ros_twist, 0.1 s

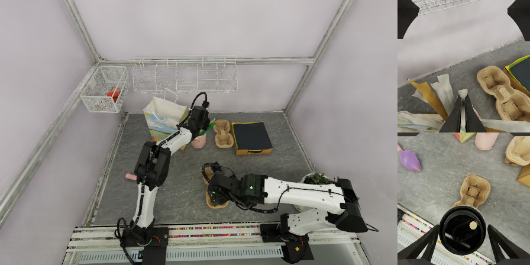R 151 -19 158, 45 25 -86, 48 -88 0, 87. L 552 33 169, 83 -26 -50, -37 -92 -13, 6. Camera -119 76 875, 63 -2 -78, -3 -100 0

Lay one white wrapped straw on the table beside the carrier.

right_twist: {linear: {x: 0.001, y: 0.004, z: 0.035}, angular: {x: -0.01, y: -0.01, z: 0.03}}
right_gripper: {position: 0.088}
left_twist: {linear: {x: 0.023, y: -0.017, z: 0.055}, angular: {x: 0.00, y: 0.00, z: 0.00}}
left_gripper: {position: 0.005}
